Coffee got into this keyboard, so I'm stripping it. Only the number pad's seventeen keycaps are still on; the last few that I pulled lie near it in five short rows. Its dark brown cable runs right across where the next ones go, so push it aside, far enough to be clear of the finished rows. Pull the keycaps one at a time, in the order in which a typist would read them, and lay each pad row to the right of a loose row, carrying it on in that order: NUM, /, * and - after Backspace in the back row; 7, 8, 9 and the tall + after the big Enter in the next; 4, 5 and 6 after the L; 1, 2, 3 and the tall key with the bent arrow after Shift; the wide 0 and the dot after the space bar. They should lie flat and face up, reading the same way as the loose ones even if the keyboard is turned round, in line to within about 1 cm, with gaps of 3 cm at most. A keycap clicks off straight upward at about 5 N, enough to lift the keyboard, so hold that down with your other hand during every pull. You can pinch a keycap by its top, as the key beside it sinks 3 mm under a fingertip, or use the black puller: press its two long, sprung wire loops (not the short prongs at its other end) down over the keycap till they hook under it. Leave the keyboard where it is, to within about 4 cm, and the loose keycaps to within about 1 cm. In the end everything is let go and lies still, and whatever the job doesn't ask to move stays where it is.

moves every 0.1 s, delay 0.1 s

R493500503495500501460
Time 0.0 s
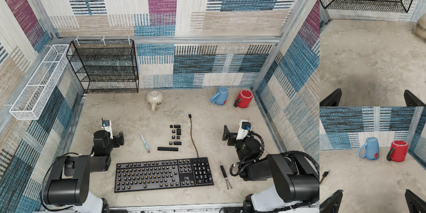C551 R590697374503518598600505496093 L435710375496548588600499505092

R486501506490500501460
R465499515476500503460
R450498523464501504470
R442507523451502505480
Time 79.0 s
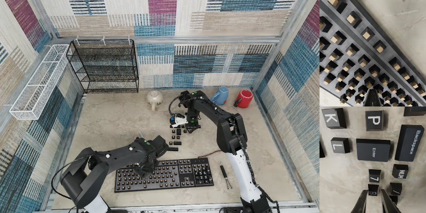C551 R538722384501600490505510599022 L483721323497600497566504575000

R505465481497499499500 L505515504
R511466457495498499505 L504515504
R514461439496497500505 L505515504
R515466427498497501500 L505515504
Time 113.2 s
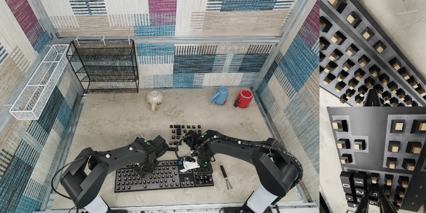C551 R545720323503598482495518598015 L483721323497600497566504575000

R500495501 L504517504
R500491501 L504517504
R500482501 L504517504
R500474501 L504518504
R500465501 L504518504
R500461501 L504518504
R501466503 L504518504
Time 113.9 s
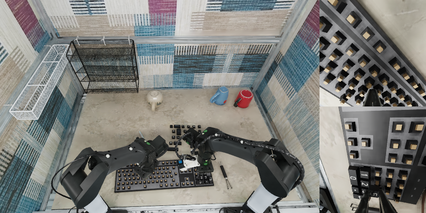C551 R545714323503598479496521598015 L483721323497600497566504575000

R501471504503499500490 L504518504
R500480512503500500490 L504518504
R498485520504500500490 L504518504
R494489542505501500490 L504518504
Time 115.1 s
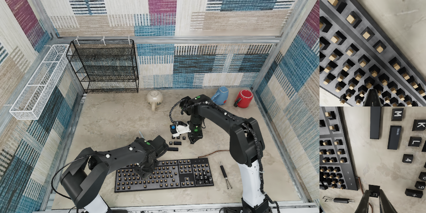C551 R537709359498598479504521598015 L483721323497600497566504575000

R504517537502499496490 L504517504
R507515519502498496490 L504517504
R506512513503498496490 L504517504
R506511509504498497490 L504517504
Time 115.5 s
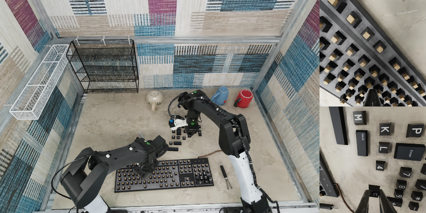C551 R536715372498598478506522597015 L483721323497600497566504575000

R505513509504498497490 L504516504
R505515509504498497490 L504516504
R503515511505498498490 L504516504
R503515510505498498490 L504516504
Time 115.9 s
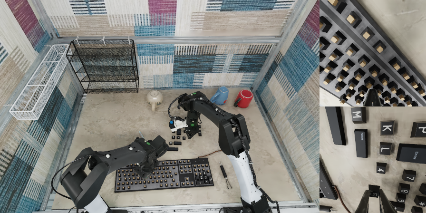C551 R536718371499597477506523597015 L483721323497600497566504575000

R502515509505498497490 L504516504
R502513510505498497490 L504516504
R502512510505498498490 L504516504
R503510510505498497490 L504515504
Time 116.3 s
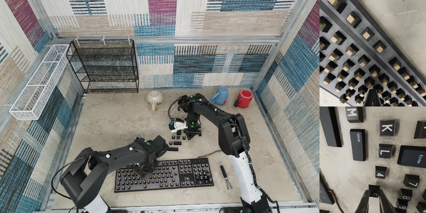C551 R536721371499597478506522597015 L483721323497600497566504575000

R504508509504499497490 L504515504
R503506510504499497490 L504515504
R504505510504498497490 L504515504
R504505510504499497490 L504515504
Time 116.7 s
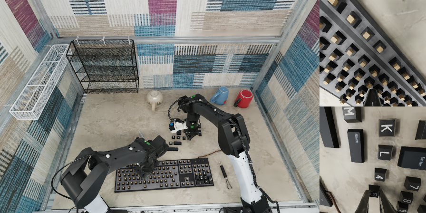C551 R536722371499597477506523597015 L483721323497600497566504575000

R503504510505498497490 L504515504
R503502510505499498490 L504515504
R502501508504499499490 L505515504
R501500505 L504515504
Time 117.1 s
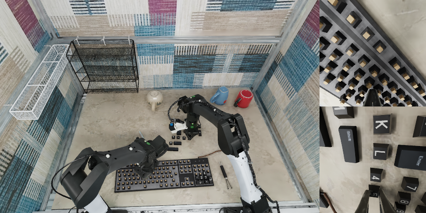C551 R537723373501598480506520598015 L483721323497600497566504575000

R500500502 L504515504
L504515504
L504515504
L504515504
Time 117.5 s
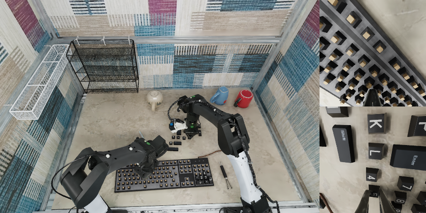C551 R537723374502598482505518598015 L483721323497600497566504575000

L504515504
R500499499499500500514 L504514504
R500499499499500500507 L504514504
R500499499499500500505 L504515504
L504514504
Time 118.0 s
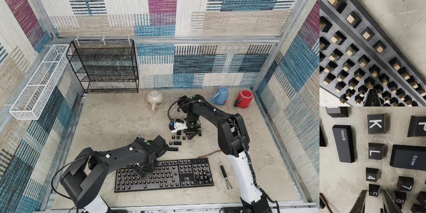C551 R537723374501598482505518598023 L483721323497600497566504575000

L504514504
L504515504
L504514504
R500491501 L504514504
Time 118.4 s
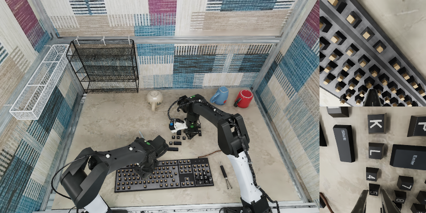C551 R537723374502598482505518598021 L483721323497600497566504575000

R500482503 L504515504
R501470495 L504515504
R504463484 L504515504
R511466459499498499506 L504515504
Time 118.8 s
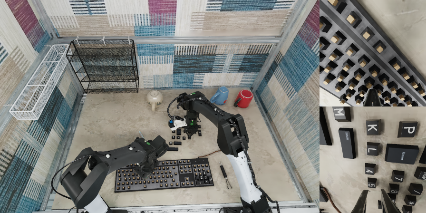C551 R537719375502598482505518598021 L483721323497600497566504575000

R515462443501497500506 L504515504
R515467433503496502500 L504515504
R510476438506496504500 L504515504
R509490440506497504500 L504515504
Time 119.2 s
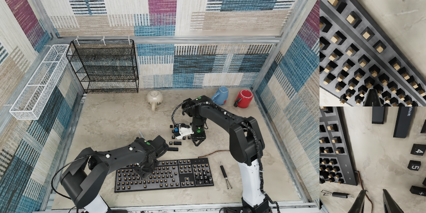C551 R543710355505597477502523597027 L483721323497600497566504575000

R509499441505498503500 L504515504
R508502441505498503500 L504515504
R508502441505498504500 L504515504
R505503455505500504500 L504515504
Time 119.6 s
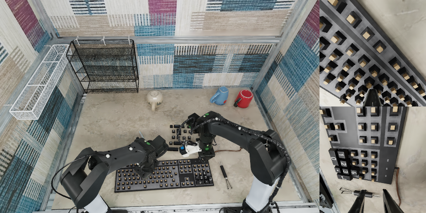C551 R549710334507597478496523597027 L483721323497600497566504575000

R502505469505501504500 L504515504
R498509487504503504500 L504515504
R497513494503503503500 L504515504
R496514499503503503500 L504515504
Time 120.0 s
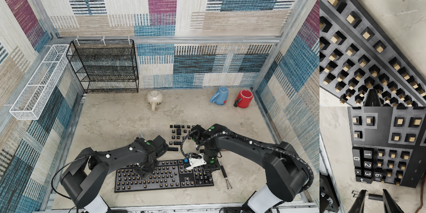C551 R551711323506598480493521598027 L483721323497600497566504575000

R495514500503502503500 L505516504
R496514500502502503500 L504516504
R496514500 L504516504
R496513499 L504516504
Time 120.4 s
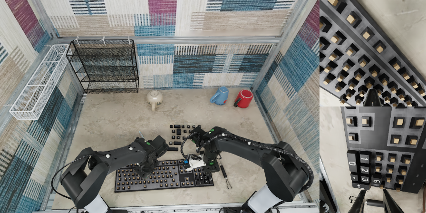C551 R551715323504598481494519598027 L483721323497600497566504575000

R497512499 L504516504
R498511499 L504516504
R498510499 L504516504
R498509499 L504516504
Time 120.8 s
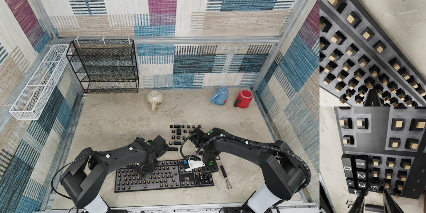C551 R550717324504598482494518598027 L483721323497600497566504575000

R499508499 L504516504
R499506498 L504516504
R500505497 L505516504
R500505497 L504516504
